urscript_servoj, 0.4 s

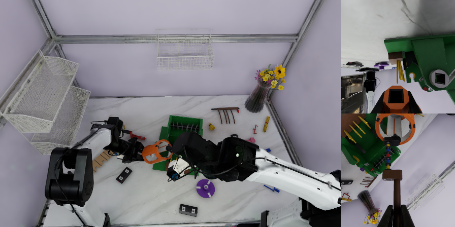R joints 70 85 95 -64 42 -82, 228 -17 319, 77 16 -61, 37 67 64, 9. L joints -4 99 63 -52 50 -83, 289 153 102, -4 -77 -64, 98 -15 12, 26. Camera -116 60 878, 64 -2 -77, -2 -100 0
servoj([1.2153, 1.4870, 1.6528, -1.1120, 0.7396, -1.4253]) # right
rq_move(230) # right
servoj([-0.0685, 1.7280, 1.0914, -0.9024, 0.8688, -1.4503]) # left
rq_move(186) # left

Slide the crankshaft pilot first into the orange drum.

servoj([1.2045, 1.4374, 1.4958, -0.9264, 0.7123, -1.4472]) # right
rq_move(255) # right
servoj([-0.0685, 1.7280, 1.0914, -0.9024, 0.8675, -1.4489]) # left
rq_move(255) # left
